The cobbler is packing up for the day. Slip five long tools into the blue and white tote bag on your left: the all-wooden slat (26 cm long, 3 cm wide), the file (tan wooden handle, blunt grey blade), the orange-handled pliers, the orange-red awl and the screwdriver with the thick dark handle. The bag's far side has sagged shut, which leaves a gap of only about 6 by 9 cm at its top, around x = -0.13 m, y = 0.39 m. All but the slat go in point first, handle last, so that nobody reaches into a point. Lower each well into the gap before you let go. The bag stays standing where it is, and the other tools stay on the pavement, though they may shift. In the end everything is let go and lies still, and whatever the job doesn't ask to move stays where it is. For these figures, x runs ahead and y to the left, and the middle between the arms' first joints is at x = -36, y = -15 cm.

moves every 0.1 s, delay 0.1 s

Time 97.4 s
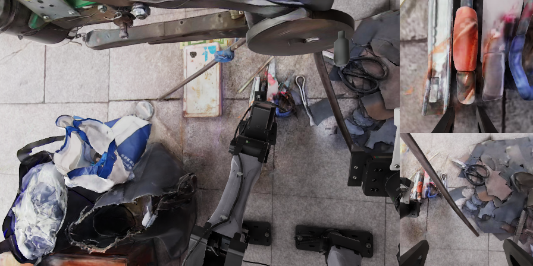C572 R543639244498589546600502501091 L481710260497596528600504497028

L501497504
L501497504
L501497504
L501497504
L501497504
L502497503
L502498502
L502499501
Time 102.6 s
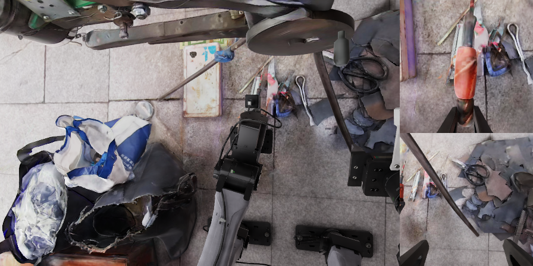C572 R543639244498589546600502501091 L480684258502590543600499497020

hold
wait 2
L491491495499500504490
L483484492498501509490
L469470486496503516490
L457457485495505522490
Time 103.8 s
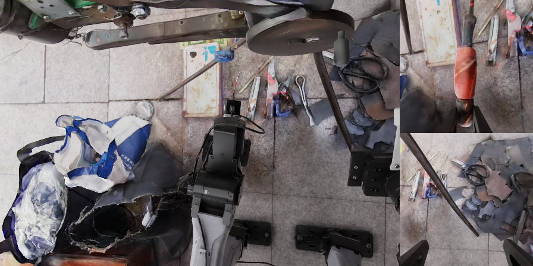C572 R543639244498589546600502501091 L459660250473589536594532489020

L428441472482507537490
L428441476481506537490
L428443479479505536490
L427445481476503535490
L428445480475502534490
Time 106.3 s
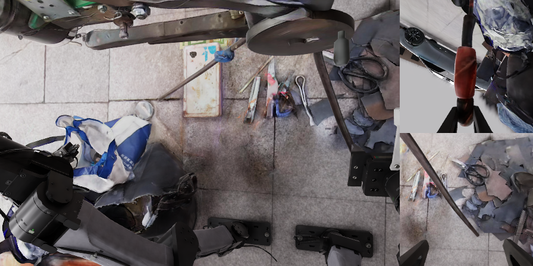C572 R543639244498589546600502501091 L369600223409534476540551424020

L493498496497496502490
L492501497496496501490
L492502497496496501490
L492502497496496501490
L492503498496496501490
L489512499493496499490
L486522500491496497490
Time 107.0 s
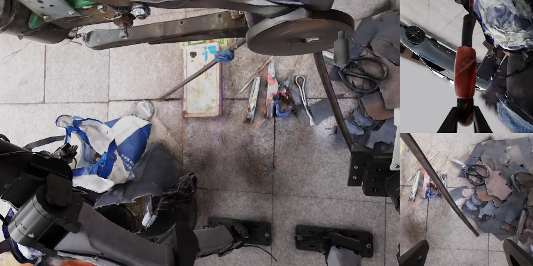C572 R543639244498589546600502501091 L369599223409534476540551424020

L481533505488497494490
L480532508488497494490
L478534513488497494490
L474547520485498491490
L473559523482499488490
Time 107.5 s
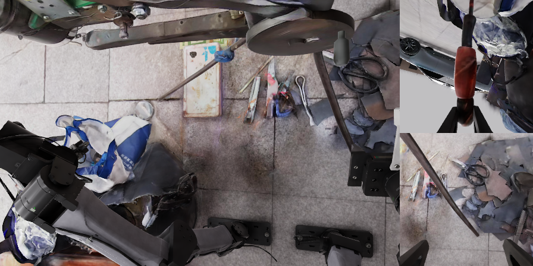C572 R543639244498589546600502501091 L364614228413541471545536418020

L477561521481499487490
L483553516482499488490
L486548512483499490490
L490535509487500493490
L493524507489500495490
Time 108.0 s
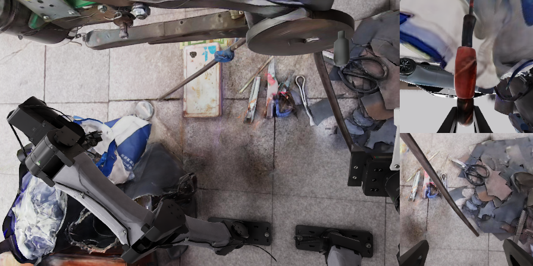C572 R543639244498589546600502501091 L359632234420548465548517414020

L494518504491500497490
L494516504491499497490
L495513502492499498490
L495512502492499498490
L496510501493499499490
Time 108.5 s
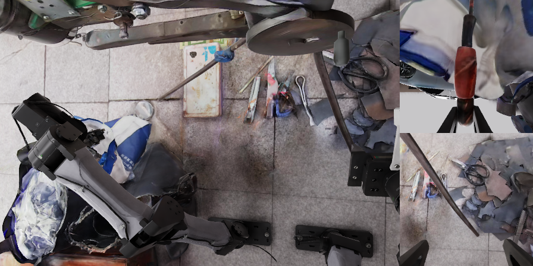C572 R543639244498589546600502501091 L358634235420548464548515414020

L496510501493499499490
L495510501493499499490
L495510500493499499490
L495510500493499499490
L496510500493499499490
L496510500492499498490
L496510500492499498490
L496510500493499499490
L495510501493499499490
L495510501493499499514
L496510500493499499513
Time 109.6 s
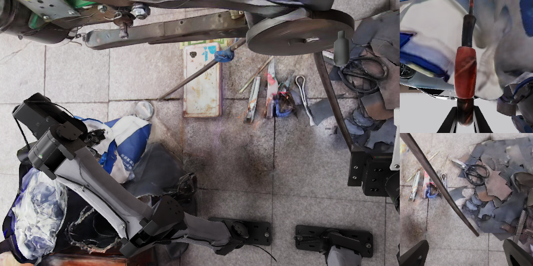C572 R543639244498589546600502501091 L358634235420549464548515414020

L495510500493499499512
L496510500493499499500
L496510500493499499500
L496510500493499499500
L496510500493499499500
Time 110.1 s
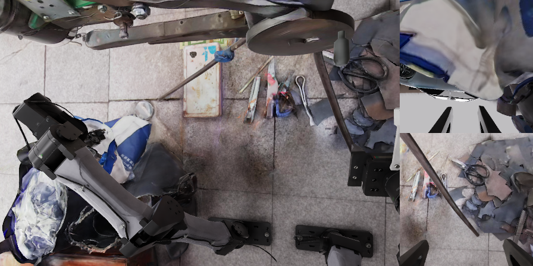C572 R543639244498589546600502501091 L358634235420549464548515414032

L496510500493499499500
L496509500493499499500
L496508500494499499500
L497506500495500499500
L498502500497500500500
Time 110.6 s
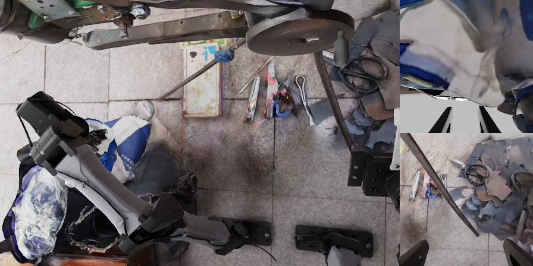C572 R543639244498589546600502501091 L357637236421548462549511413032

hold
hold
hold
L501489499501500503500
L503479500505501507500
L510461501512502513500
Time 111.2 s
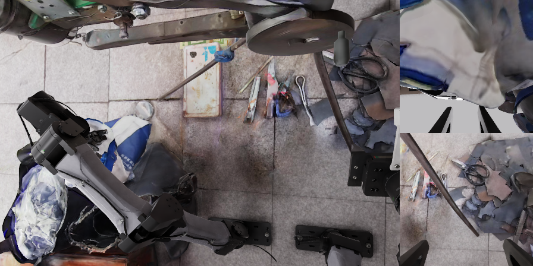C572 R543639244498589546600502501091 L357637236421547461548510413032

L518443502519504518500
L533420504527507524500
L544408505533510527500
L557429514531514519540
L563455522528517510540
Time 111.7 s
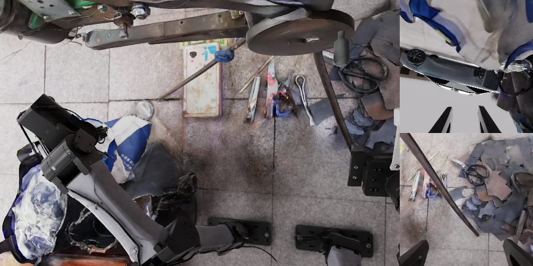C572 R543639244498589546600502501091 L371619238410538480535536413051

L565488530522519500529
L565511534519520492509
L565521533517520487505
L567523529516520484500
L561520521515517485500
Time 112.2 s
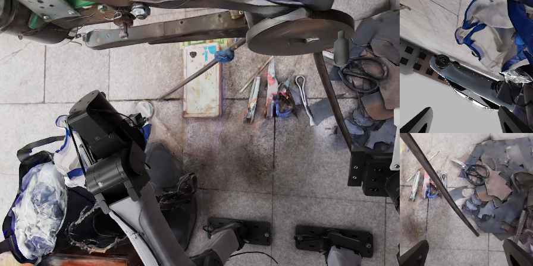C572 R543639244498589546600502501091 L396621250410543506516545412080

L554516515514514485500
L533507506512508489500
L518500501511503492500
L508496497509501495500
L506493496508500496500
